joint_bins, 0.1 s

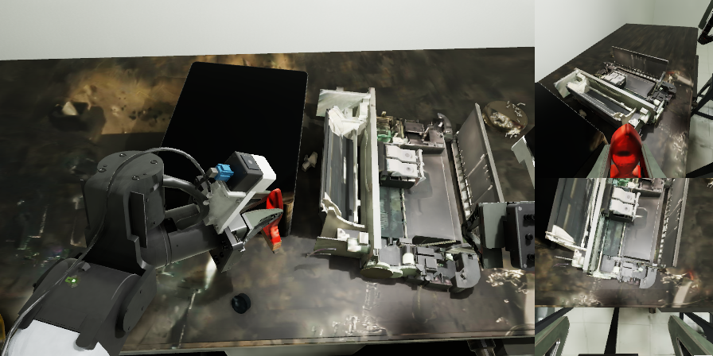R joints -13 76 97 -83 -6 -11, 275 -275 302, 48 0 -88, 0 -100 0, 92. L joints -17 73 63 -16 42 23, 326 13 290, 44 -83 -34, -89 -44 -6, 26. Camera 100 24 699, 55 -2 -83, -4 -100 0

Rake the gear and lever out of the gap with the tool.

128 128 128 128 128 128 255 127 151 154 127 135 136 0
